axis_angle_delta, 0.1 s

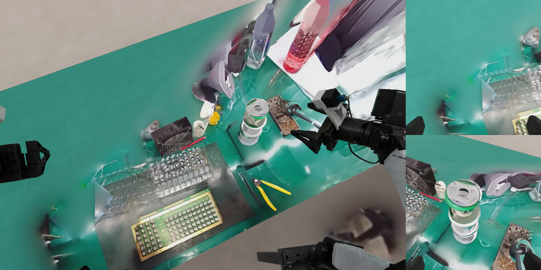R 339 -285 230, 58 64 -50, 75 -66 3, 93. L 271 360 320, 48 1 -88, 3 -100 1, 94. Camera 56 9 817, 41 -4 -91, -11 -99 0

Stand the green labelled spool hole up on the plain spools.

right position: -1.1 -0.1 -0.3; rotation: 0.24 0.84 0.49 3.0; gripper: 9.4
left position: 0.0 0.0 0.0; gripper: 9.5
